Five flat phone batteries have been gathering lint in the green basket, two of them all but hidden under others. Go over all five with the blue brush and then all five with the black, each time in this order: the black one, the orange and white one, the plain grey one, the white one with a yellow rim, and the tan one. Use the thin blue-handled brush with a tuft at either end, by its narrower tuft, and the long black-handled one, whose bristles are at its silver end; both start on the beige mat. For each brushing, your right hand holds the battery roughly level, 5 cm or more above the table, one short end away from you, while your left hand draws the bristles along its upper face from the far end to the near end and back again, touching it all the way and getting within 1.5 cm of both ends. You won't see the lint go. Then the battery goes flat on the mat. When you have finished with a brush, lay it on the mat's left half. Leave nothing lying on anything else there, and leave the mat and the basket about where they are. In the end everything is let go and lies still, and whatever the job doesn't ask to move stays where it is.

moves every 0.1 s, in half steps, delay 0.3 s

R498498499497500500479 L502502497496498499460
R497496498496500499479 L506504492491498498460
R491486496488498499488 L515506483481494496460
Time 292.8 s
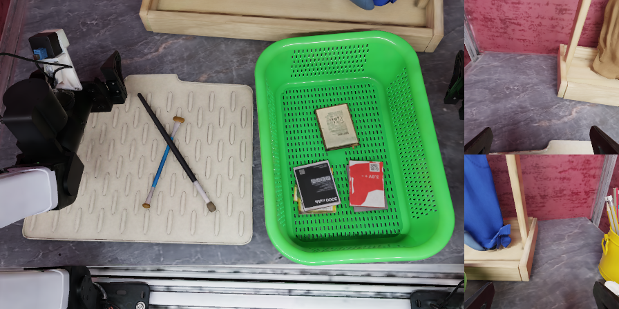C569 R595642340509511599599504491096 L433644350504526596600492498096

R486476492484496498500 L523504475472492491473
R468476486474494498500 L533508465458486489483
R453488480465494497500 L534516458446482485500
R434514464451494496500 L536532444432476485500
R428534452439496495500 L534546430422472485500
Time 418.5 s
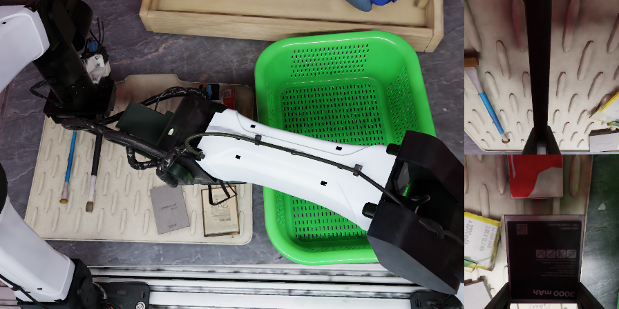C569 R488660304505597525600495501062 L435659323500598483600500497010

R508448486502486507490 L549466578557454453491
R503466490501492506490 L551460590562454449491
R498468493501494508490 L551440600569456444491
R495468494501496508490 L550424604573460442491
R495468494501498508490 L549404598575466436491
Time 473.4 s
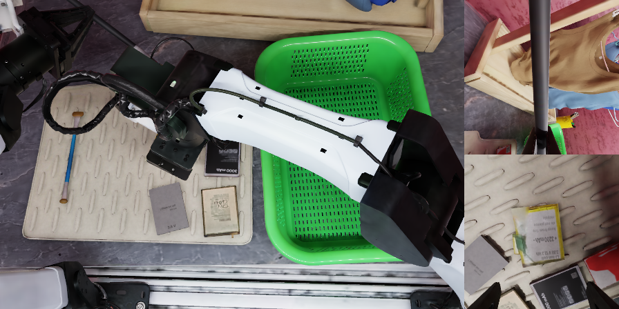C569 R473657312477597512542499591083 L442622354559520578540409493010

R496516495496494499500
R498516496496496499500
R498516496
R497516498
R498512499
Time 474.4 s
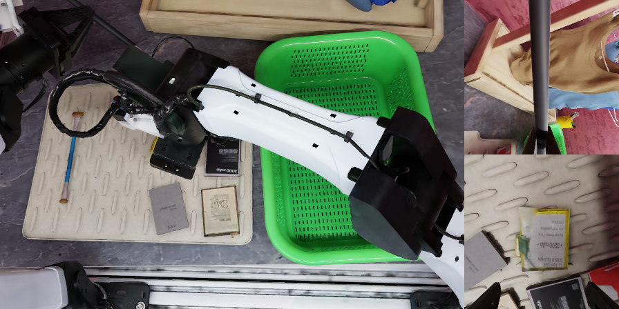C569 R472660311477597507531500595083 L442622354559520578540409493010

R498498503
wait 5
R500510500
R500520500
R500540500
R505562496
R508564496
R505556496
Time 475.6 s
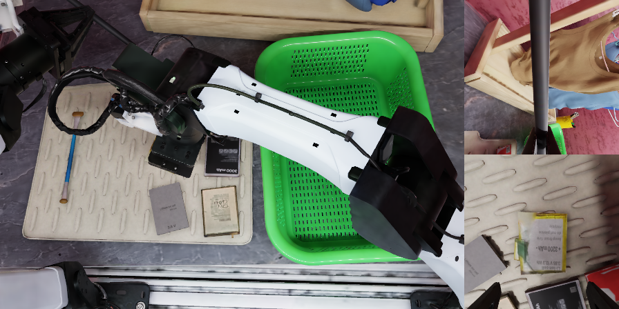C569 R471660312475596508531500595083 L442622354559520578540409493010

R501540498
R501530498
R504524498
R506524495
R508520493
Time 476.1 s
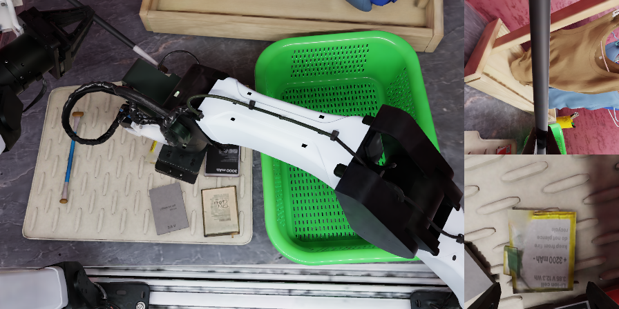C569 R472668312476597508531500595083 L442622354559520578540409493010

R509520494
R510518493
R510518493
R512518491
R512518491
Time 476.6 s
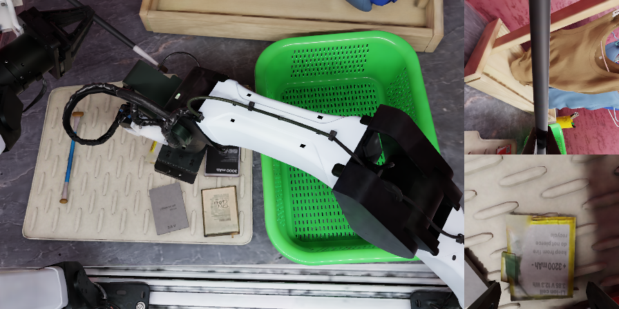C569 R471669313474596509531500595083 L442622354559520578540409493010

R510514493
R505506496
hold
hold
hold
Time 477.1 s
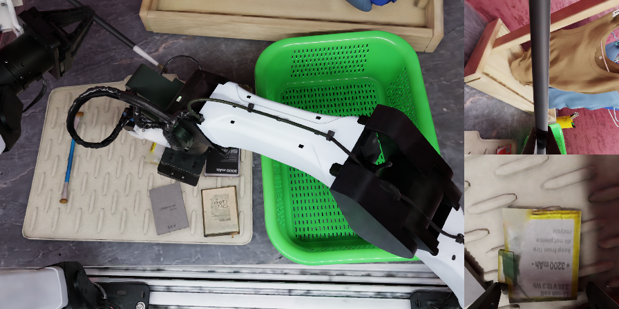C569 R472671312476597508531500595083 L442622354559520578540409493010

R501502498500498500466
R501502498500498500466
R501500498500500500482
R501500498500500500490
R501500498500500500490
R501500498500500500490
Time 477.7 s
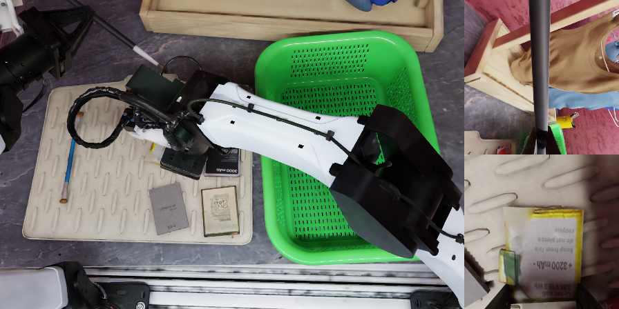C569 R472671312476597508531500595061 L442622354559520578540409493010

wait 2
R503488500
R501476498
R504442498
R507406498500502500490
R518376489502512501490
R527356483504522505490
R543366475504542505490
R549376474505556506490
R550402472506570505490
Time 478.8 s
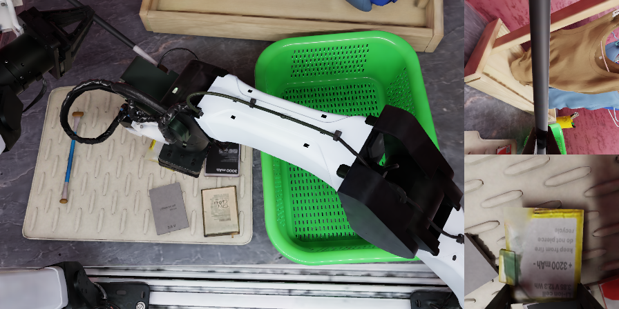C569 R474665311479597506533501594061 L442622354559520578540409493010

R546424472506580505490
R545440476506586505490
R544444480506590505490
R543440485508592506490
R544436488511592505490
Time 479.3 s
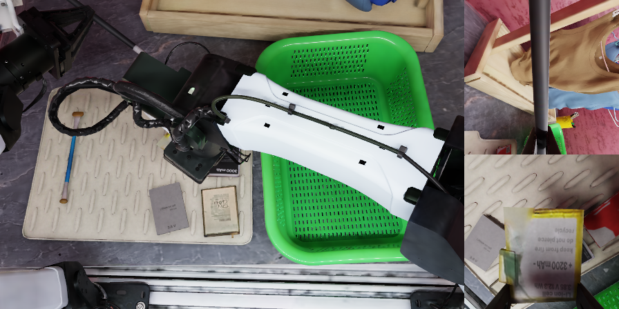C569 R483652305483598513563500577061 L442622354559520578540409493010

R544440488511584505490 L512500494500502500491
R541442488511576505490 L521500488500506500491
R535448493511558505490 L553500472500512500491
R528452499511544505490 L580498455500520500491
R520454503511528505490 L612496439502528501491
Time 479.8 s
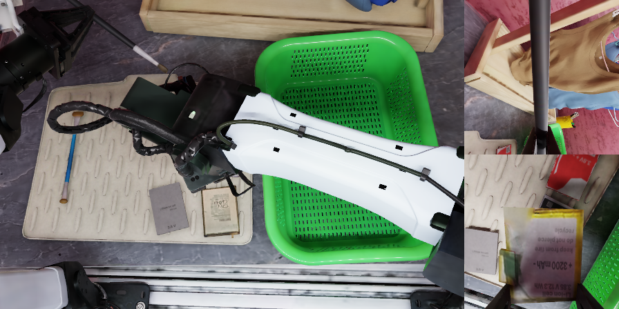C569 R489649300494598520593498537061 L442622354559520578540409493010

R515456503511518505490 L621492433503530500491
R509456504511510505490 L610500442500528500491
R509456504511506505490 L592508453498524499491
R509454504512504504490 L559516471498516499491
R508454503512502504490 L538522478498510499491
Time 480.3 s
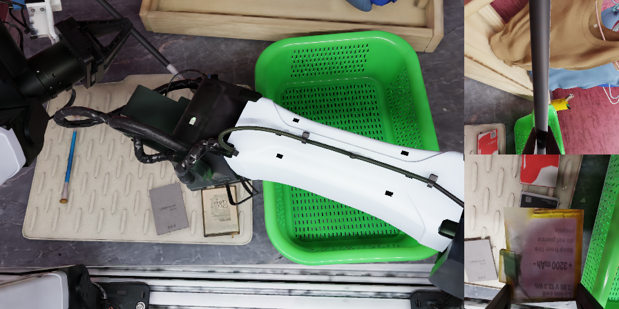C569 R492648299499598521599497517061 L458622347570519569539409486010

R505458504509502504490 L522524487
R502472504506502502490 L516526492
R498488506 L510522493
R496498505 L506518495
R496502502 L506512495
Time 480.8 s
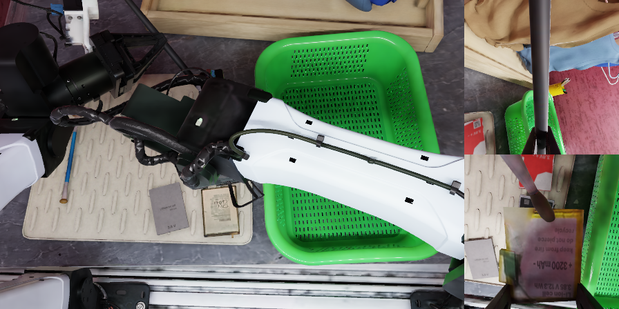C569 R494643299498597525599498515061 L471624341578519560537409481010

R496506502 L506512495
R496504502 L506514495
R496506502 L505514494
R496506502 L505516494
R496508502 L505516494
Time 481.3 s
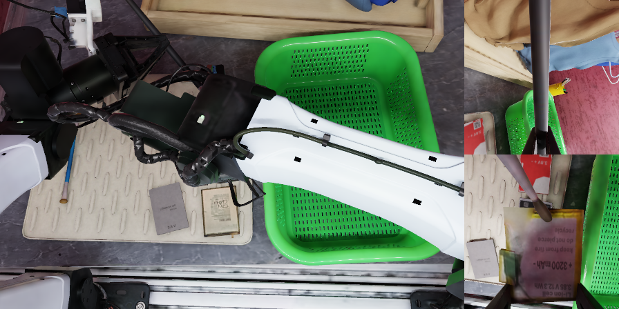C569 R494641299498596526599498514061 L471625341578518560537409480010

R493506502 L504514495
R493504502 L502510497
R495502504 L501506498
R496502502 L500506497
R496502502 L500504497
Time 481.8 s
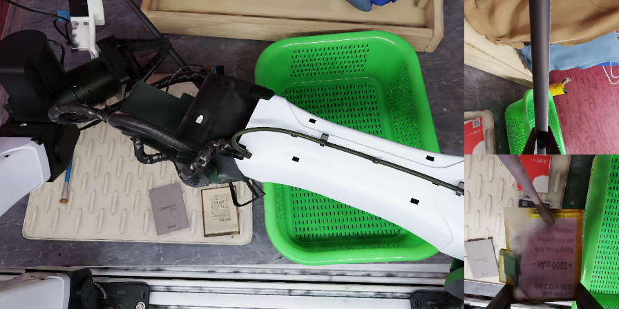C569 R494642299499597526599497514061 L472626341578519560536409481010

R496500502 L500504497
R496500502 L500504500
L500504500
hold
L502506491
L503508482
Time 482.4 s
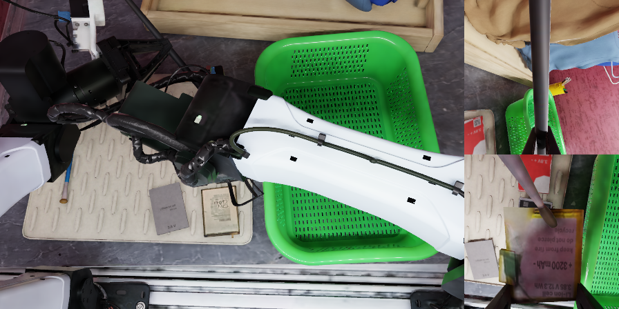C569 R494642299499597526599497514061 L472627341578519560536409482010

L506508465
R500496503 L510500453
R501492506 L513494445
R501492506 L511492444
R503492502 L508494452
R504494501 L506496458
R506494499 L504498468
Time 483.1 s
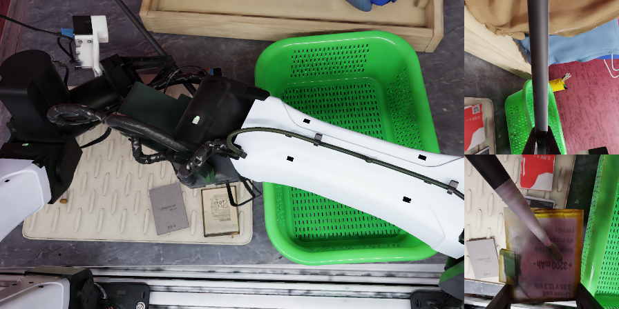C569 R493643299498597525599498514061 L473628333578519559536409482010

R506494499 L503498475
R505496496 L501498481
R505496496 L502498487
R505496496 L500498493
R505496496 L499498494
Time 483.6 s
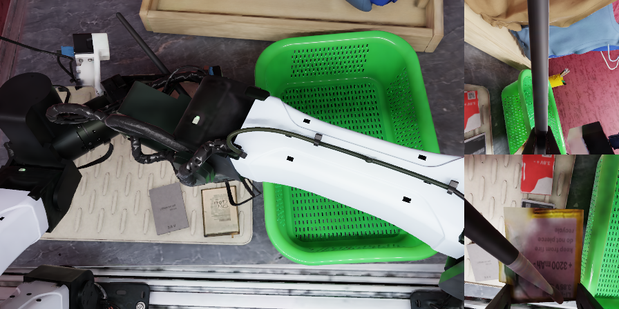C569 R493643300498596526599498514061 L475627326578519559537409481010

R504496495 L498498496
R504496495 L498498496
R504496495 L501498496
R504496498 L500498497
R502498497
hold
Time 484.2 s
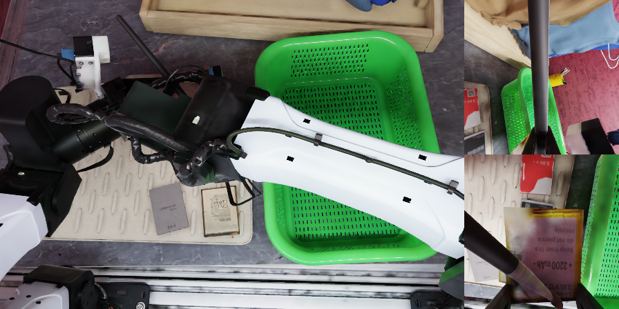C569 R493643300499596526599498514061 L475627325578520559537409481010

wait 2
L498502509
L496500519
L494500538
L491498556
L486492574506500502491
L477486585512496504491
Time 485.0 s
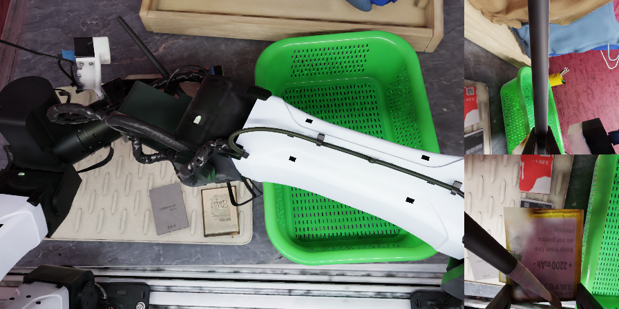C569 R494642300499597526599497514061 L475627325579520558536408483010

L475482591516494505491
L475478591519494504491
L474476593521494505491
L473474594519492504491
L443462585520482507491
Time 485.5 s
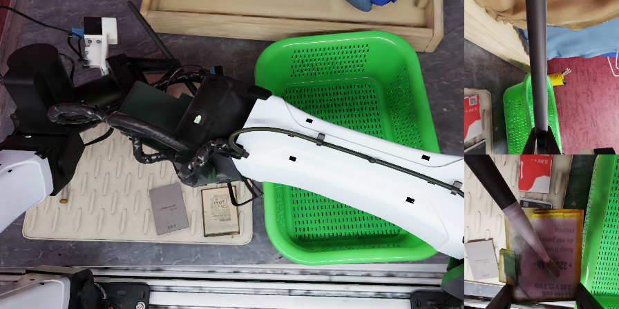C569 R494642299499597526599497514061 L475630335581522554534407488010

L413450575518474506491
R495502504500492503490 L385448562516466505491
R494508505500486500490 L379448550513464502491
R486524509500470497490 L407452536512474501491
R479538512496454495490 L433450527513482502491
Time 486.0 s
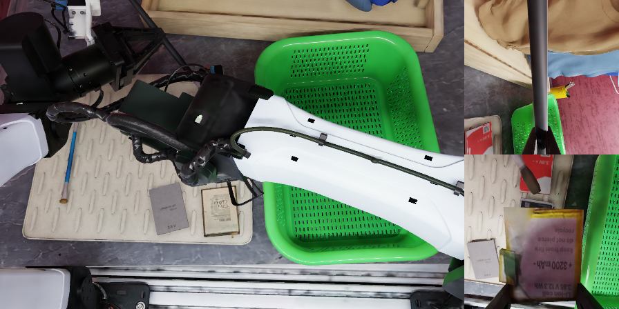C569 R493641300498596526599499514061 L466629349576523561537408488010

R468550516496436495490 L465448521514490501491
R462556522495422494490 L481448516516496502491
R454566526495414494490 L488450513516498502491
R449576525496410492490 L489448515516498502491
R445588524494406491490 L489448515517498500491
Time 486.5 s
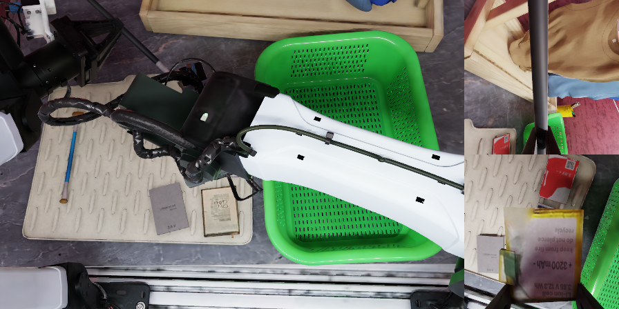C569 R490641301491596527595500532061 L451629353566524571539408495010

R441592523493406492490 L488448516517498500491
R437588525494410495490 L491452513514498501491
R435588527494416498490 L494466508510498500491
R441596523494434498490 L499482504506500499491
R449608519492450497490 L499494502
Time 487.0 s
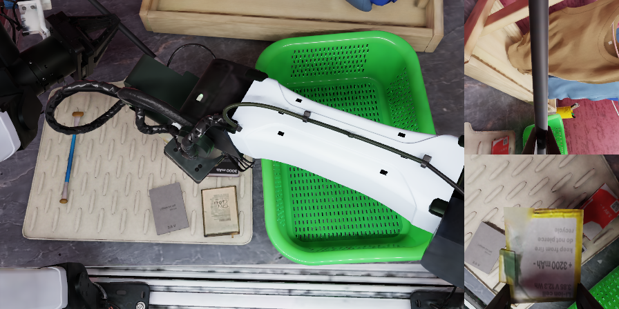C569 R482649307480596519563498577061 L450626354565523573540409493010

R464606508492466497490
R476598505491478498490
R487578501491488498490
R492572497491492498490 L502504501
R499574494488496496490 L503504500
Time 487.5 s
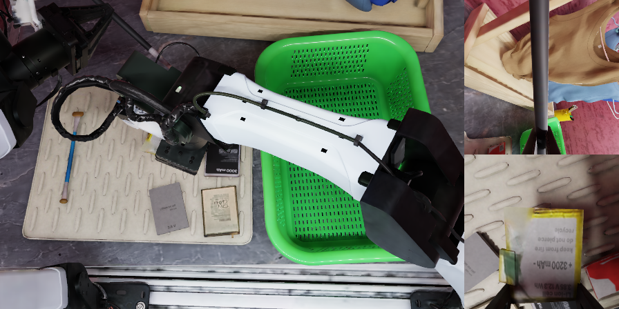C569 R473660312476596513535497594061 L450622355564520574540409490010

R503576492488496493490 L503504500
R504572491488496493490 L503504500
R506568492488498493490 L503506500
R506568492488498493490 L503504500
R506564492488498493490 L500504500
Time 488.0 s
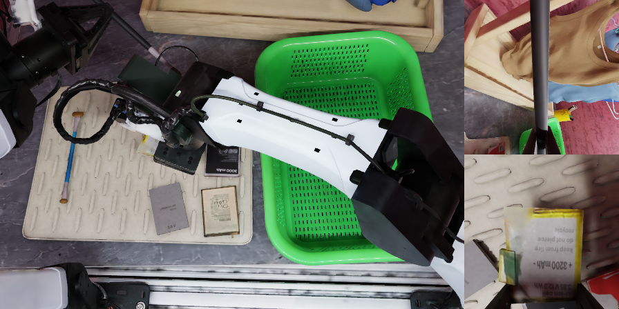C569 R471662313473595513532496595061 L450622355564520574540409490010

R506564492488498493490 L500504500
R509558492488498493490 L500504500
R508540493491498496490 L500504500
R502514497 L500504500
R496496499
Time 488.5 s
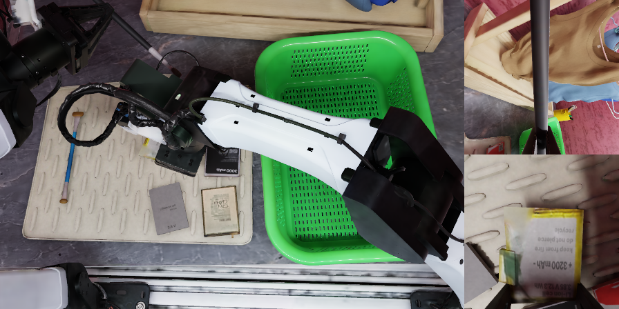C569 R471667312474596511531498595061 L450622355565520574540409489010

R497496498
R498496499
hold
hold
hold
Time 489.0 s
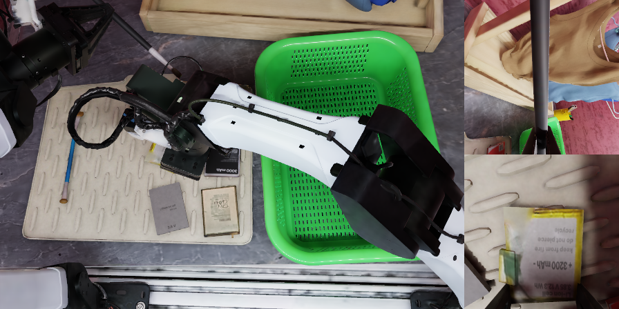C569 R472671312475597508531500595061 L450622355565520574540409490010

hold
hold
hold
hold
R501498498500500500516
R500496500500500500516
R500498500500500500511
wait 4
